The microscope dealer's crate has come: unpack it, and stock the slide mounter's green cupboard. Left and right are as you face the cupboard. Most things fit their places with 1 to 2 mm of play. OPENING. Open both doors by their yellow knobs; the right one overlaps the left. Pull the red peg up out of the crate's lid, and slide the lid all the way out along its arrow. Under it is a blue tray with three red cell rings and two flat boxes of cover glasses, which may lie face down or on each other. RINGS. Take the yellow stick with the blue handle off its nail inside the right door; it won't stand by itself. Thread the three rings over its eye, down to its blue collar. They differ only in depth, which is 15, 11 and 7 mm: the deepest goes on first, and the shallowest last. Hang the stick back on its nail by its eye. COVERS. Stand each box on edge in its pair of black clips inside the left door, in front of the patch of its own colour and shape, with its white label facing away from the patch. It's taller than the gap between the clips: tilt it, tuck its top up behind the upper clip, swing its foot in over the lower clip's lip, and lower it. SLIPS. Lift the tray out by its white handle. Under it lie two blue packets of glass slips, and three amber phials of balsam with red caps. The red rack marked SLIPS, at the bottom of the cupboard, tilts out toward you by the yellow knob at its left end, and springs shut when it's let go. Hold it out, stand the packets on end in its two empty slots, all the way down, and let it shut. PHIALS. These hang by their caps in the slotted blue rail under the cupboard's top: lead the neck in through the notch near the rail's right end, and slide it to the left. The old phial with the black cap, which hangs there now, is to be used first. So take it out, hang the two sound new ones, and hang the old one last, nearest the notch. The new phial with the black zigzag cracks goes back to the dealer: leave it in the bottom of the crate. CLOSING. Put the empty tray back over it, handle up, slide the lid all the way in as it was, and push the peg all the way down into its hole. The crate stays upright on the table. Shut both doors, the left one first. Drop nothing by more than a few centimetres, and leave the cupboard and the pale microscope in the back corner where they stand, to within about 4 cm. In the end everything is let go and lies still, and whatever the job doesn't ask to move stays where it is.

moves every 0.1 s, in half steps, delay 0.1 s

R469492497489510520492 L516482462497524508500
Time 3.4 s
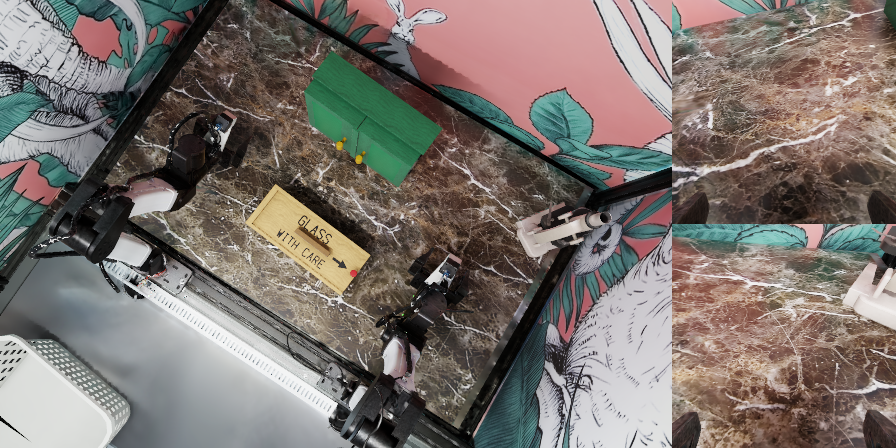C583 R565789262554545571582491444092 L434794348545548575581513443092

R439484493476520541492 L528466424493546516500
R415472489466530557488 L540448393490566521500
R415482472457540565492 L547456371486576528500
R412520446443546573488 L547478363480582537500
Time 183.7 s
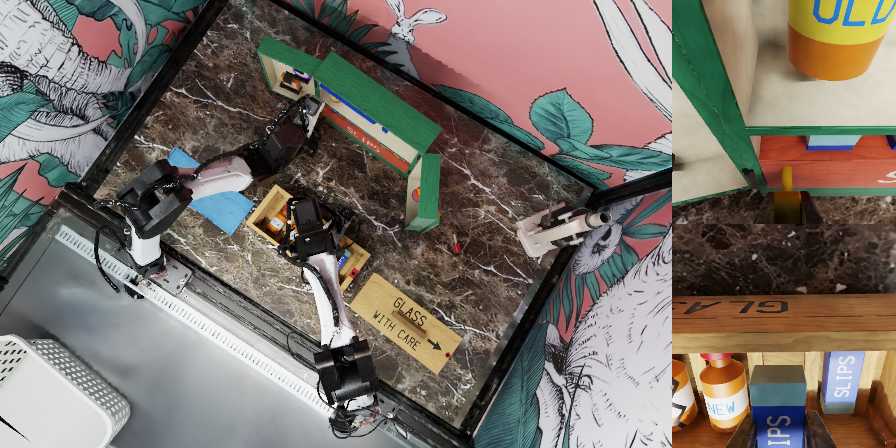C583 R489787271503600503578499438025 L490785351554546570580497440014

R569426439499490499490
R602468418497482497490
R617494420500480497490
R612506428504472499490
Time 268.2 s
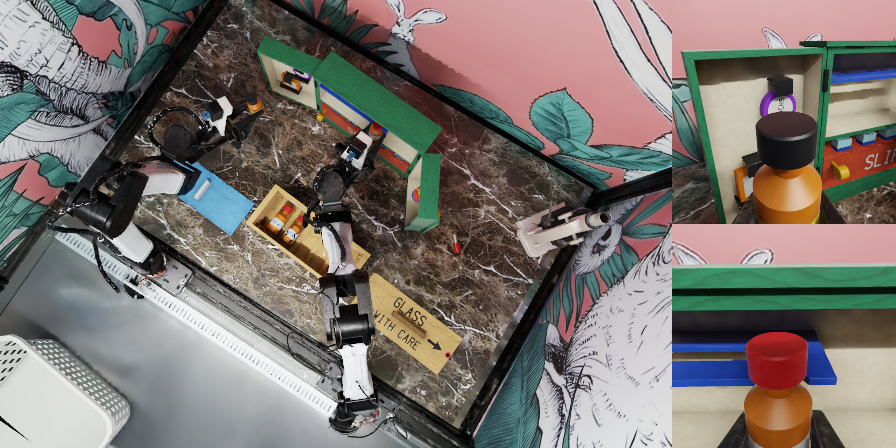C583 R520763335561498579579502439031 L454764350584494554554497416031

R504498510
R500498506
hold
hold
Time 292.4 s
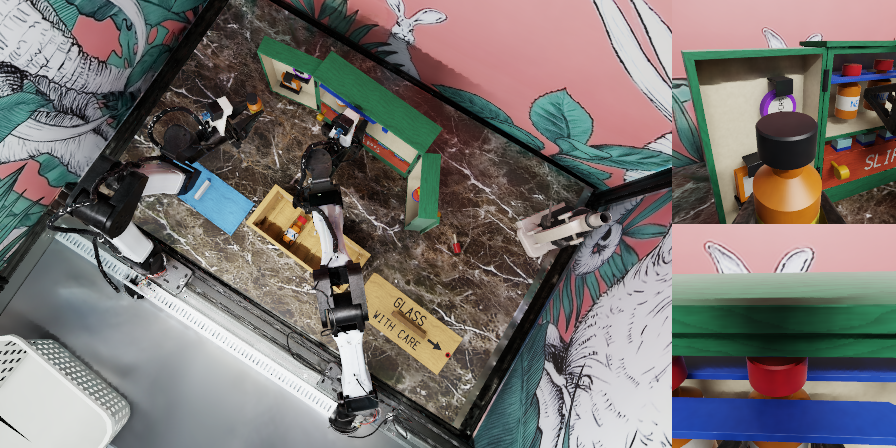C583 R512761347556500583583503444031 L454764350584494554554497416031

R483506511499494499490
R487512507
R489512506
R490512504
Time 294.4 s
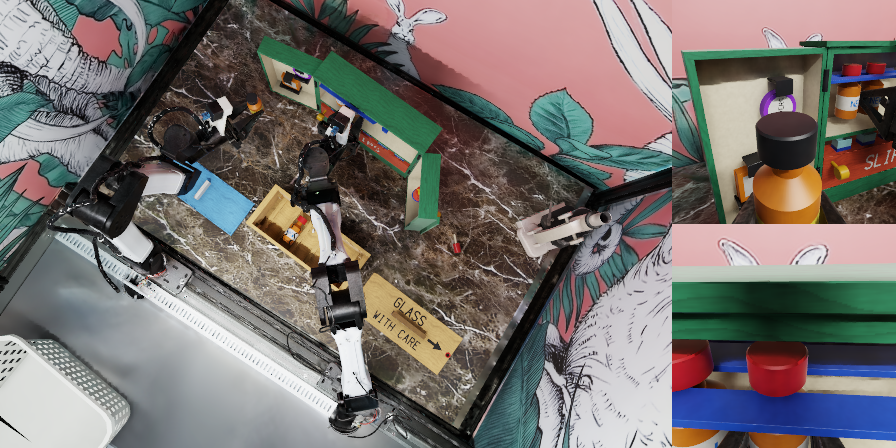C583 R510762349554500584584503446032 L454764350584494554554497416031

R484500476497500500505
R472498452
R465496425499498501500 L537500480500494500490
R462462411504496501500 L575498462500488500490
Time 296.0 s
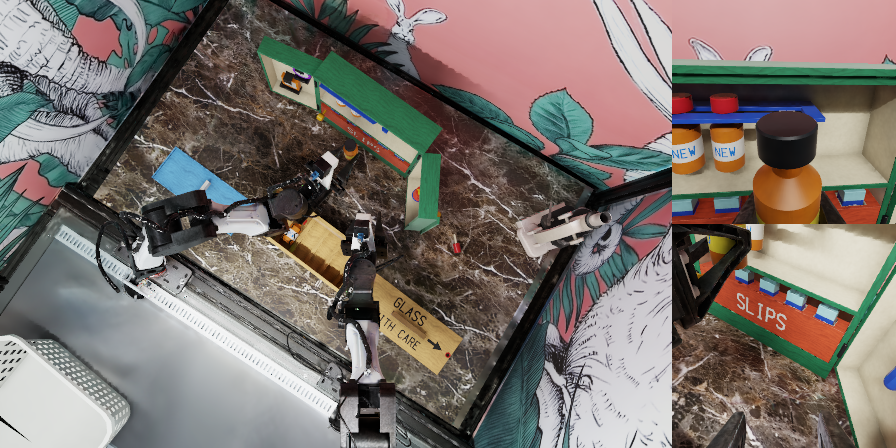C583 R517773286513532594598484491040 L510759322568489573573494432031

R504540366463442494500 L525532537497482514490
R502550363458438494500 L516530541499488513490
R499564357451430496500 L508526525499492513490
R493574351446424497500 L507524513500496511490
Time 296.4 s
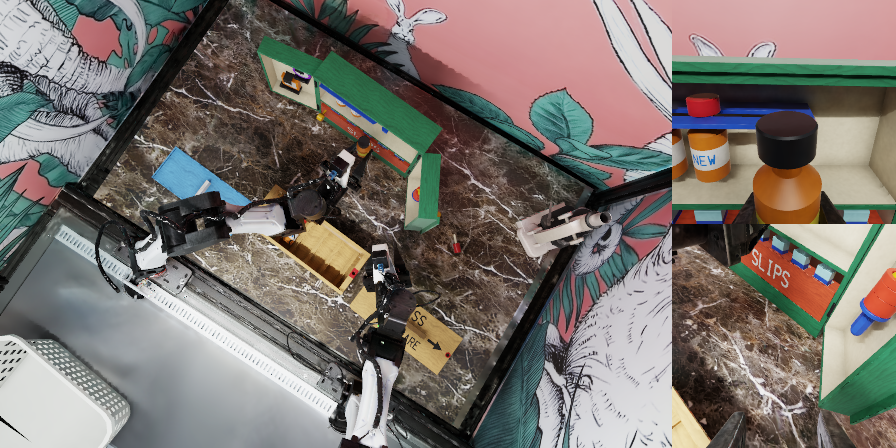C583 R526774267498546589597480513040 L515760325562491578578494437031

R492564353446418500500 L507524504500498511490
R485554351451414501500 L507522501500500508490
R479550346450414504500 L507520501500500508490
R475546339452414506500 L507520501500498508490
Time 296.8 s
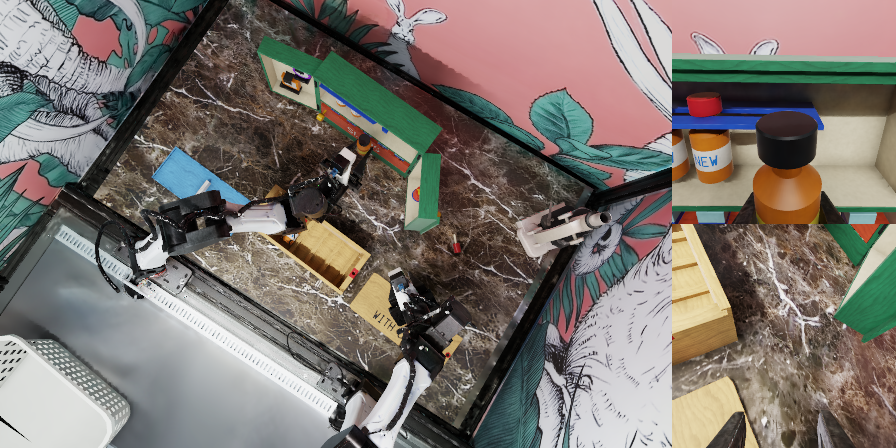C583 R536784249477569568588484545040 L515761326562492578578495438031

R469544361462424507500 L506518503500498508490
R465548385470438507500 L504512501
R458540421480456506500 L500504500
R463528449487472504500
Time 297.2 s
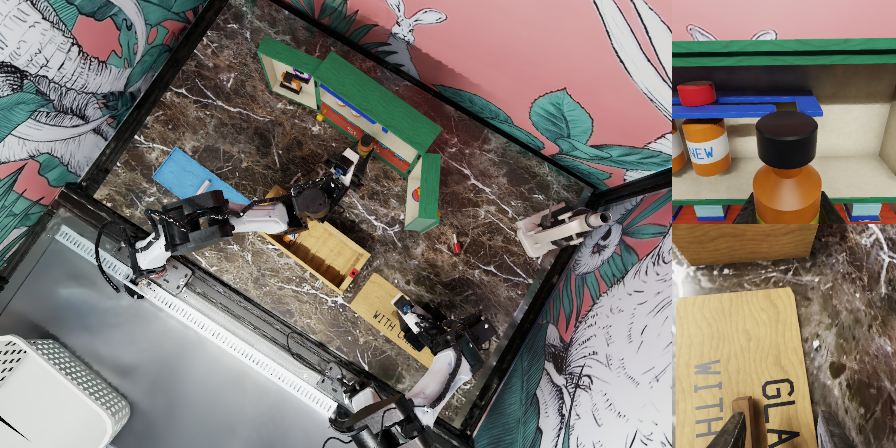C583 R539793233459580545569495572040 L515764326561494579579498438031

R469512466492486506500
R470504470492494508500
R473500476492496508500
R475498477492498508500
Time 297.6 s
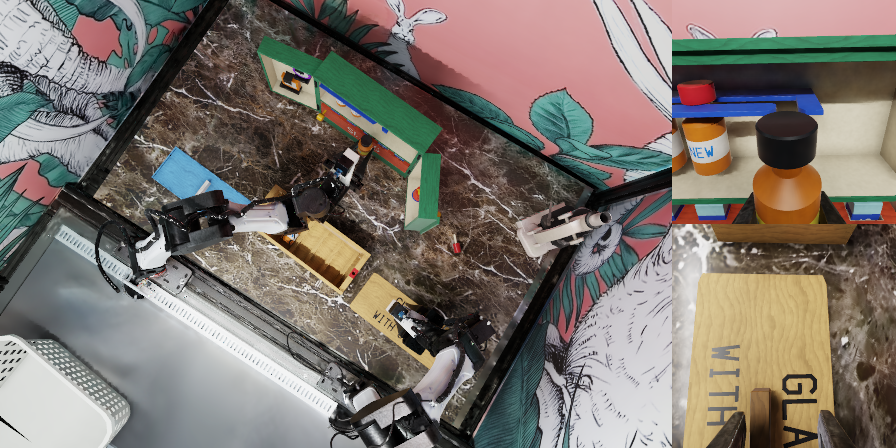C583 R538796231457581540562494578040 L515764326561494579579499439031

R475498477490500510500
R473496479492500511500
R475496480493500510500
R482494484494500508500
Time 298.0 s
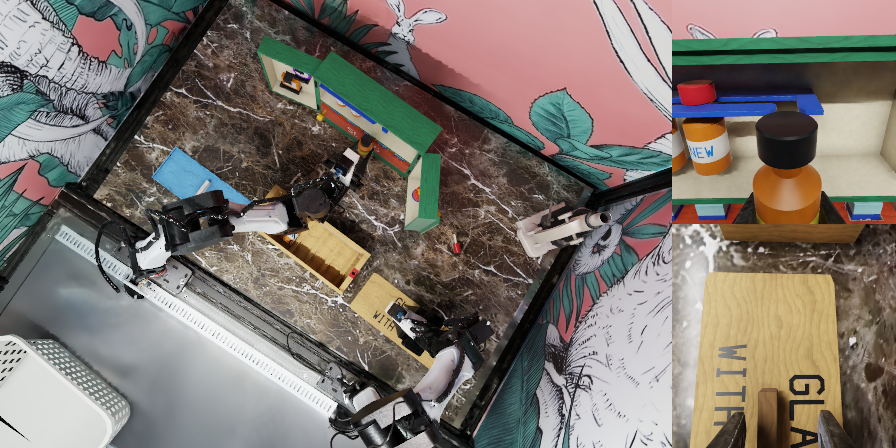C583 R536796229455581538562497578040 L515764326561494579579499439031

R489494492
R496494496
R500496500
hold
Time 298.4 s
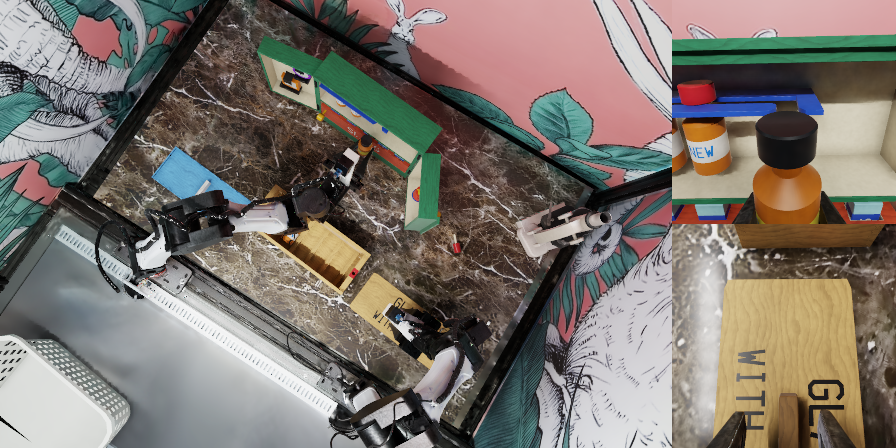C583 R535796228453580537562501578040 L515764326561494579579499439031

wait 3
L506496506
L510496510500500497490
L514494514
L514502517
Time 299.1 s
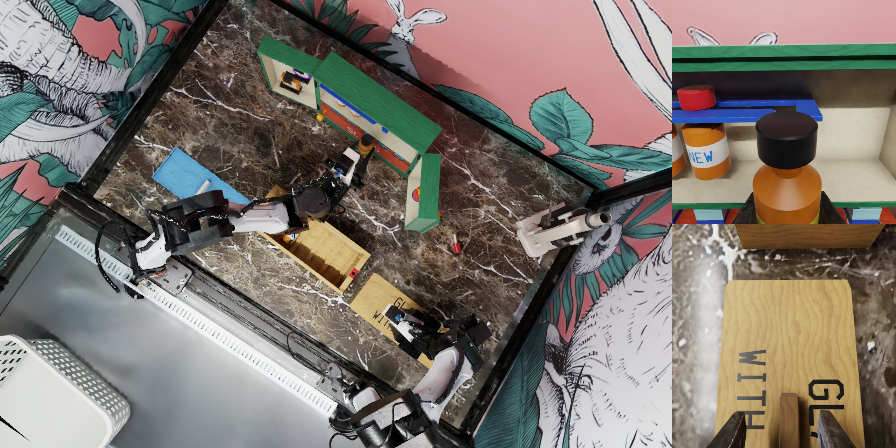C583 R535796228453580537562500578040 L516761327561492579579497439031

L514514520
L514524520
L514524517500502506490
L511522511
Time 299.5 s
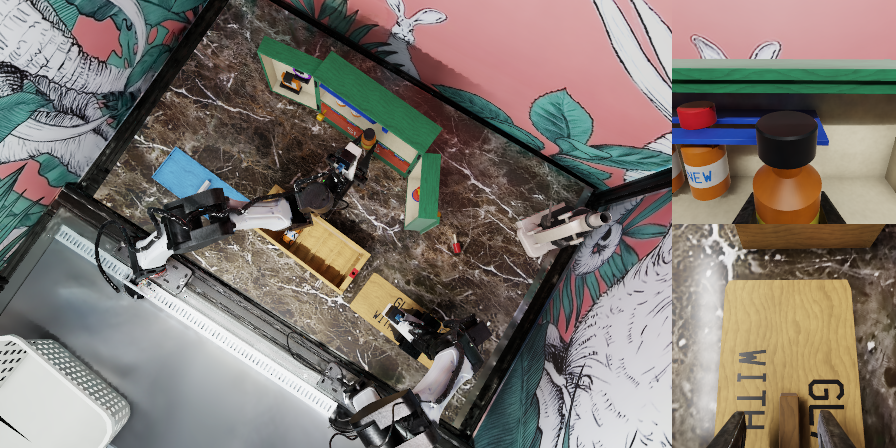C583 R535796228453580537562500578040 L517760330560492580580497440031

L511520506
L510518501
L510516501
L508516500
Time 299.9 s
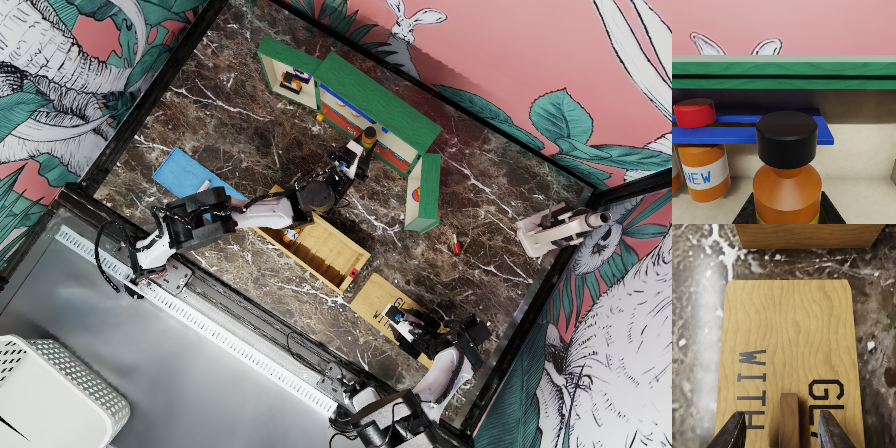C583 R535796228453580537562500578040 L518761330560492580580497440031

L507516501
L507514501
L504508501
hold
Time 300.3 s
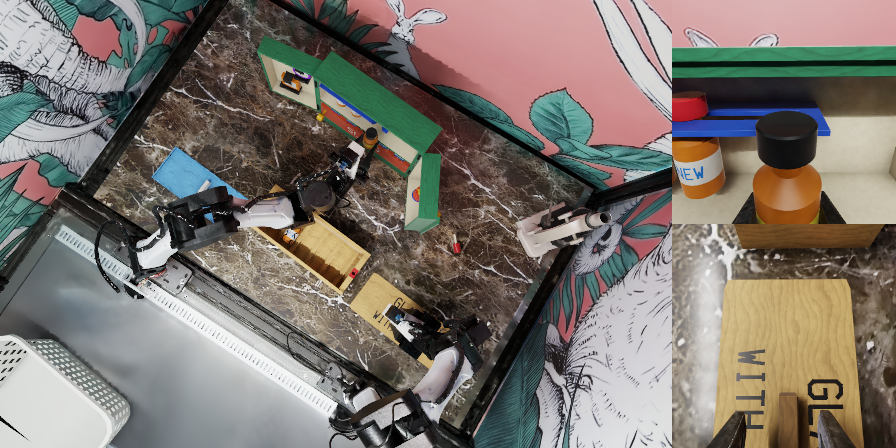C583 R535796228453580537562500578040 L519763330561493579579498439031

hold
hold
L503500506
L506498511
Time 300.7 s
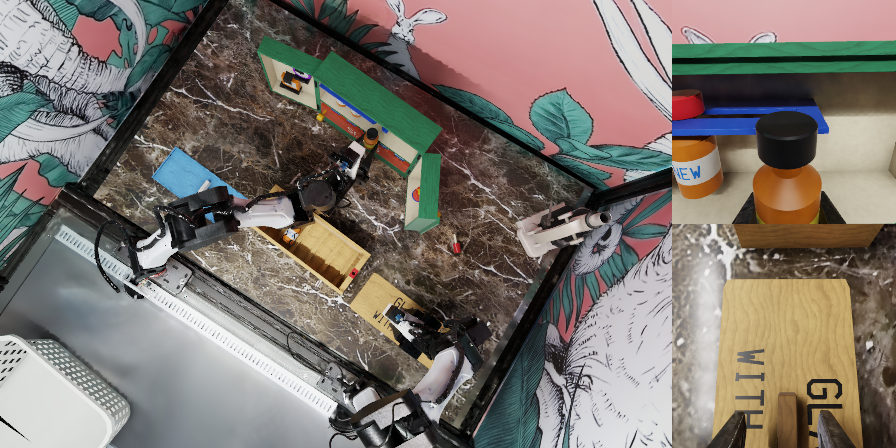C583 R535796228453580537562500578040 L519763330561493579579498439031

L508498514
L508502514
L508506511
L508506508
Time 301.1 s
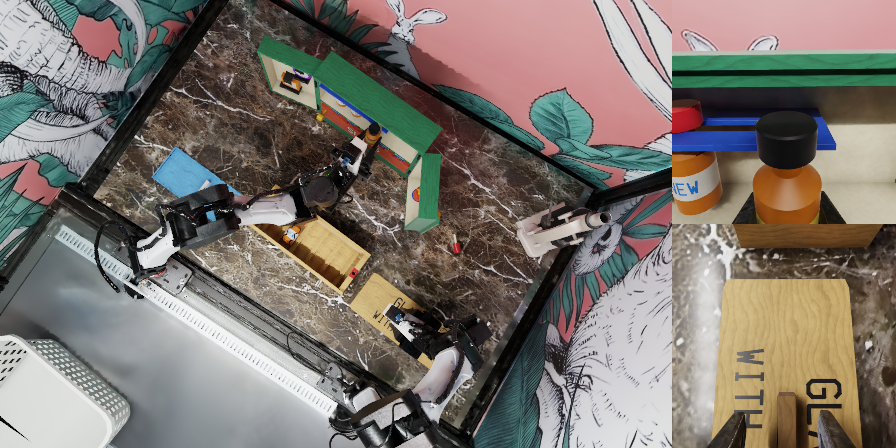C583 R535796228453580537562500578040 L520762333561492579579498439031

L508506508
L508504508
L508504508
L508504508
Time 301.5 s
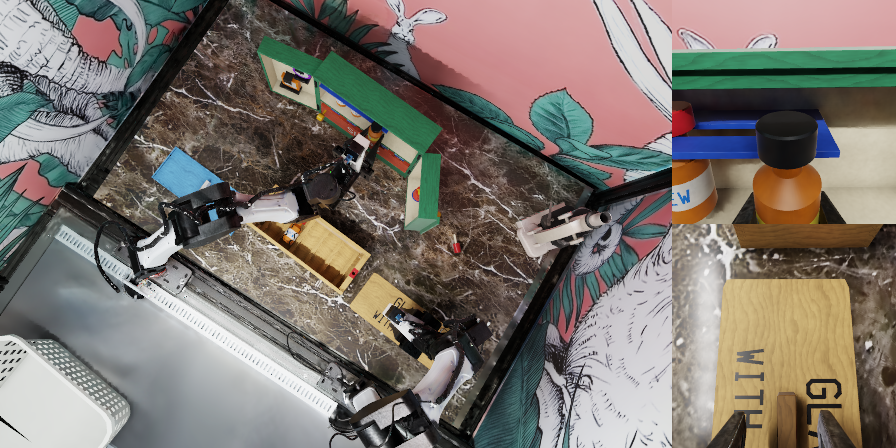C583 R535796228453580537562500578040 L521762334561492579579498439031

L507504510
L507504510
L507502510
L508502508
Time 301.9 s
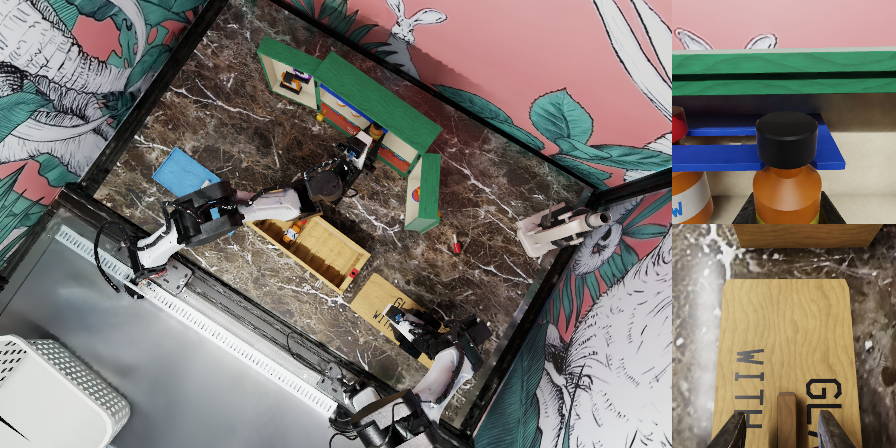C583 R535796228453580537562500578040 L523762336561492579579498439031

L506502506
L503504503
L501506501
L501504501
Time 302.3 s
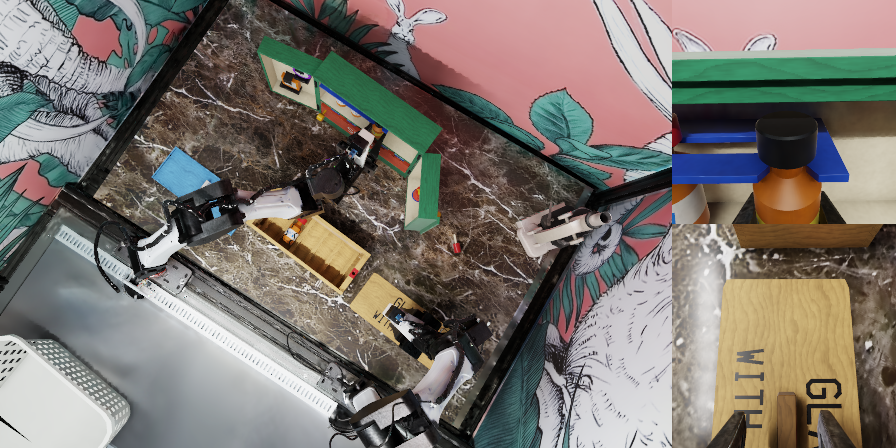C583 R535796228453580537562500578040 L523762337561493579579499439031

hold
hold
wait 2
L503498506
L507498510
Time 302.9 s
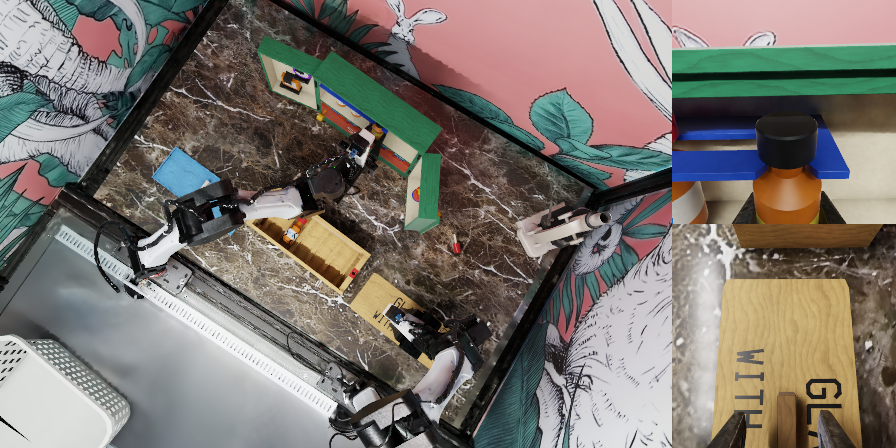C583 R535796228453580537562500578040 L524763337561493579579499439031

L510498516
L511502517
L501504516
L492506511
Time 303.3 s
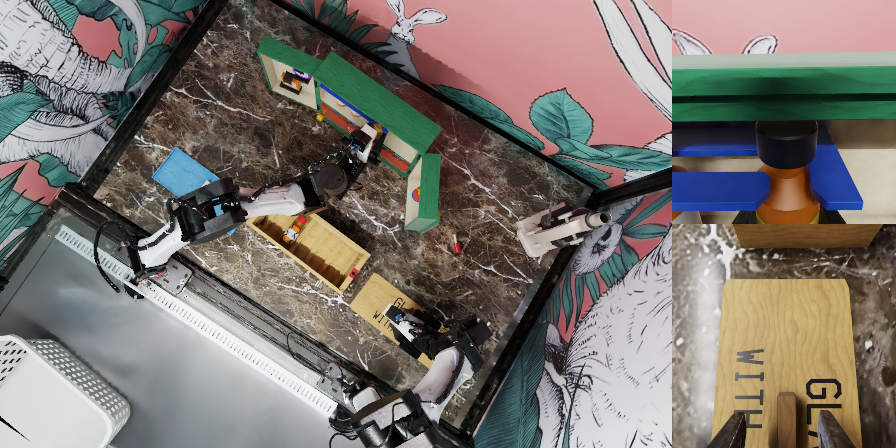C583 R535796228453580537562500578040 L525762339561492579579498439031

L482504516
L476504518
L475504520
L470500521
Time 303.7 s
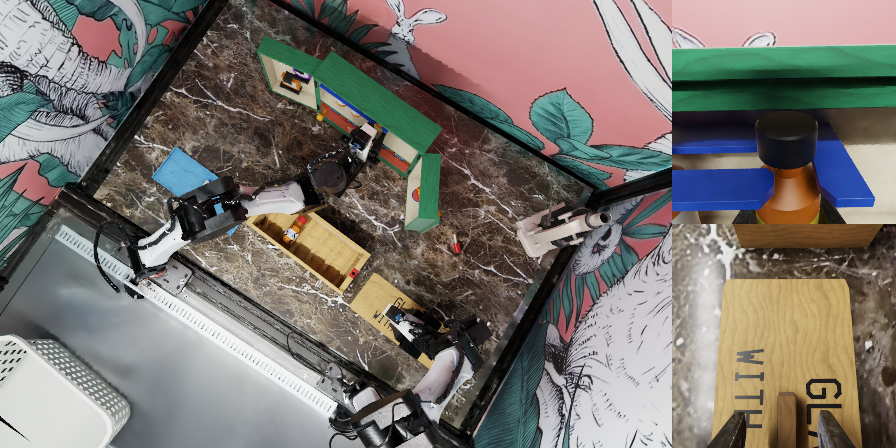C583 R535796228453580537562500578040 L525763340563492578578499437031

L467498521
L462498524499494501490
L463498523497492503490
L469502520497492503490
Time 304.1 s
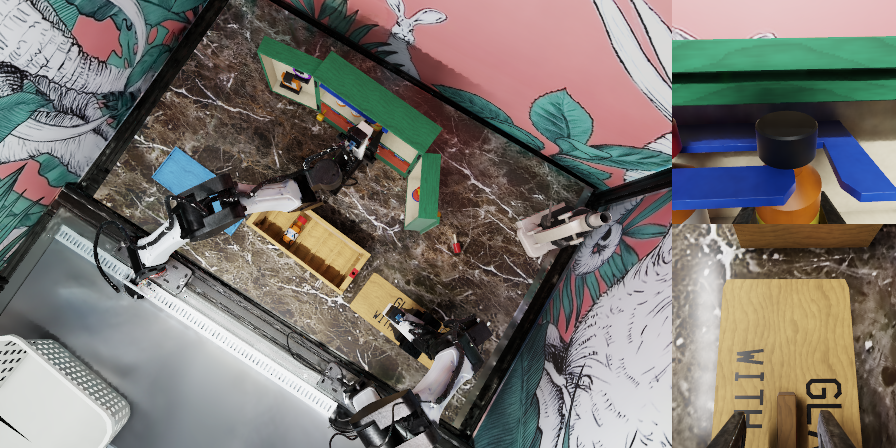C583 R535796228453580537562500578040 L523763341564491577577498436031

L475508514497494503490
L476508513497494503490
L476508513497494503490
L479508513497494503490
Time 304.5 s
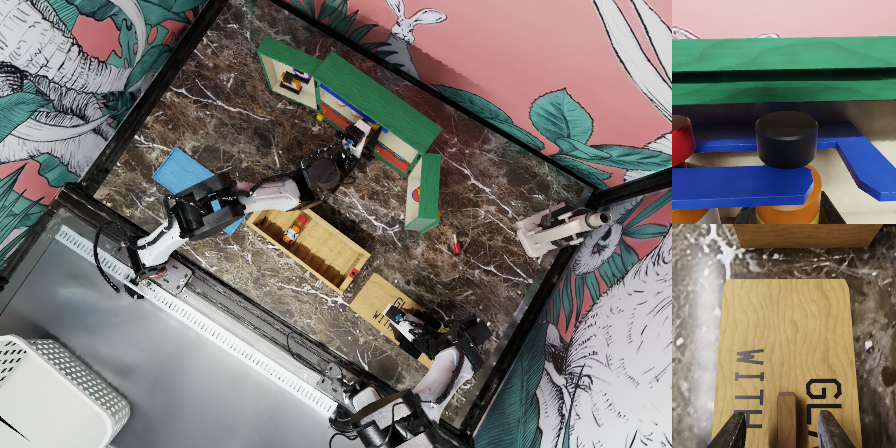C583 R535796228453580537562500578040 L522763342564491577577498436031

L480508511496494504490
L480508511496494504490
L480508511496494504490
L483508508496494504490
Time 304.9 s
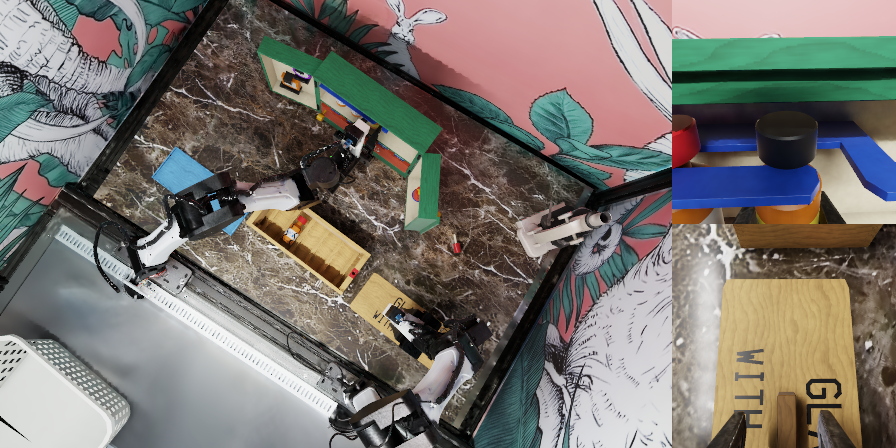C583 R535796228453580537562500578040 L521763343563491577577498436031

L489508506497494503490
L494508500
L499508499
L499508499
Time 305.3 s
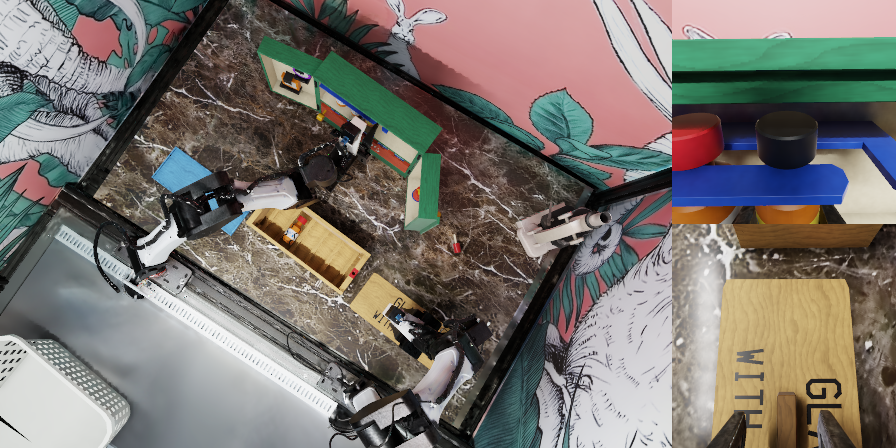C583 R535796228453580537562500578040 L520763344562491578579498438031

L500506497
L501506496
L501506496
L503506497
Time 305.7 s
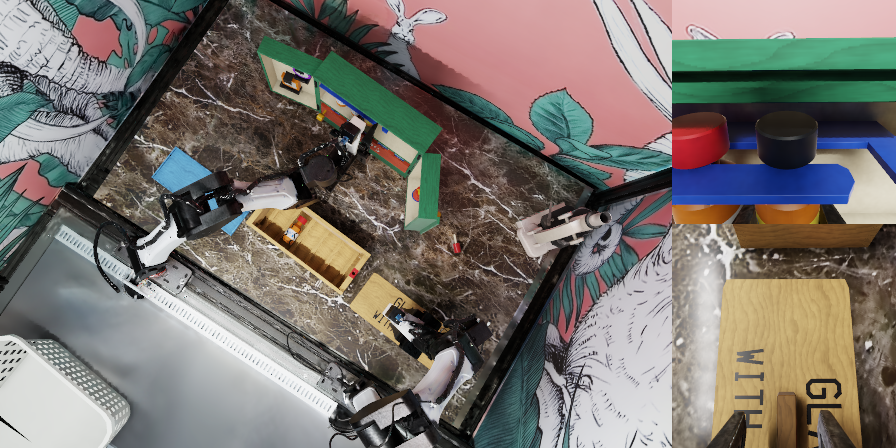C583 R535796228453580537562500578040 L519763344561492579579498439031

L503506497
L503506497
L503506497
L503506497
L501504499499500501514
L500502500499500501509
L486502477499502501506
L472484455503502494500
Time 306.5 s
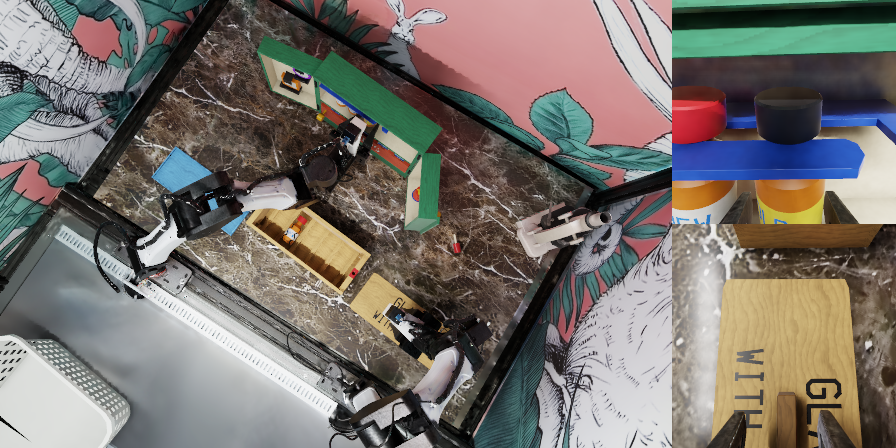C583 R535796228453580537562500578040 L519767344560497580580500440041

L453472439501504493500
L448468433499504493500
L424468446487502499500
L404466460476500504500
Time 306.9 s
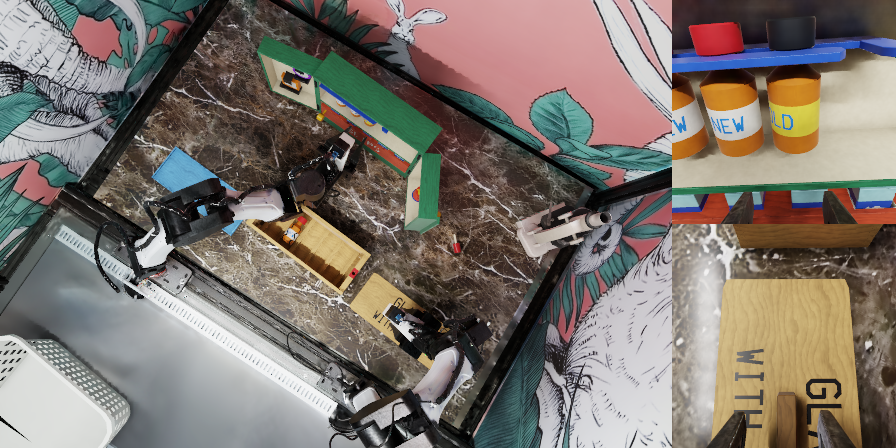C583 R535796228453580537562500578040 L509773335561506579579504439040

L390466469466500508500
L390476472459500513500
L388500473453502518500
L387526472449504525500
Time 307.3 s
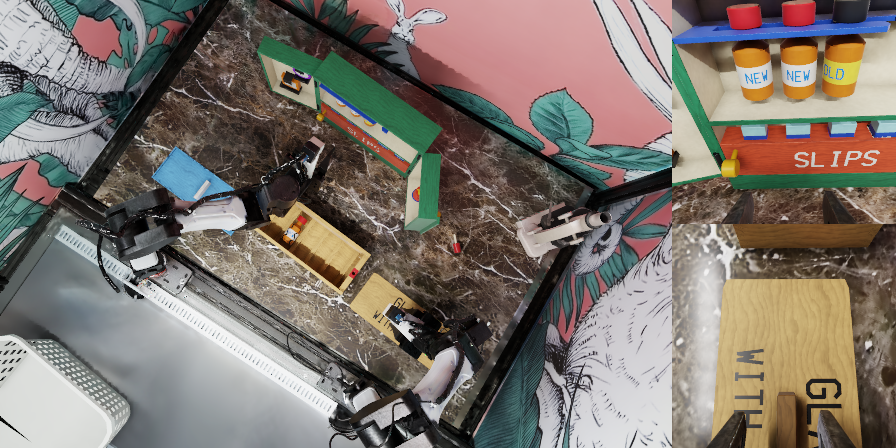C583 R535796228453580537562500578040 L490770329557525578581502441040

L387540463446506531500
L387544460445506532500
L386544456442506532500
L384544455442506532500
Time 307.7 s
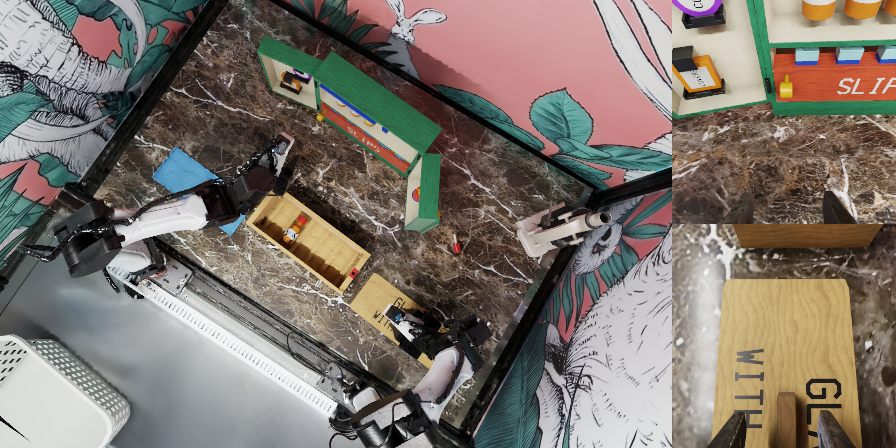C583 R535796228453580537562500578040 L467775325547557567582500442040

L381546452442506532495
L381544449442508532495
L381542446442508532500
L384536446443510531500
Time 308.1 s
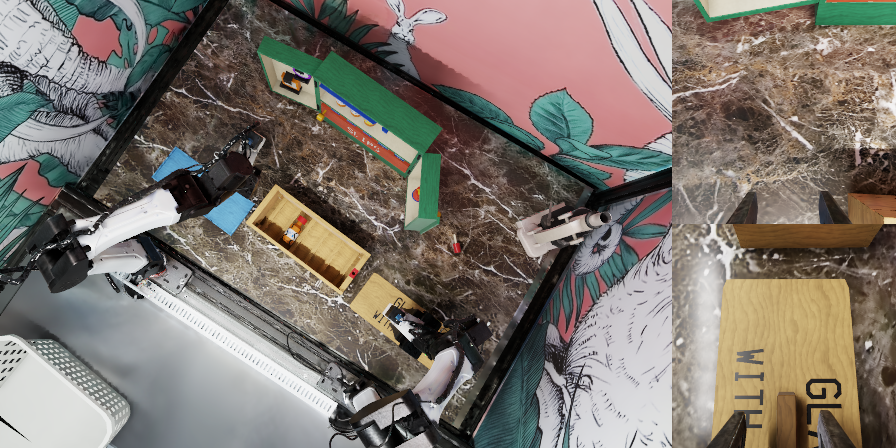C583 R535796228453580537562500578040 L448782321534579551583500445036

L387530446445512530500
L390522452446512528500
L393514455448514527500
L395510457449514525500
